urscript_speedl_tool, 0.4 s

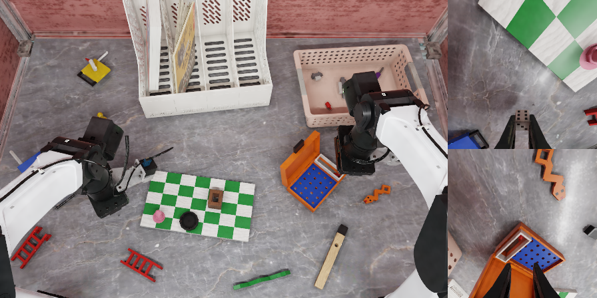R 255 766 314, -3 100 1, -4 1 -100, 25. L -249 805 242, -1 100 -1, 53 0 -85, 15. Camera 847, -1 91 42, 100 1 0

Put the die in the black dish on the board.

speedl(in_tool([0.000, 0.000, 0.000, 0.00, 0.00, 0.00]), a=5) # right
rq_move(189) # right
speedl(in_tool([0.175, 0.143, -0.091, 0.04, 0.02, 0.91]), a=5) # left
rq_move(255) # left
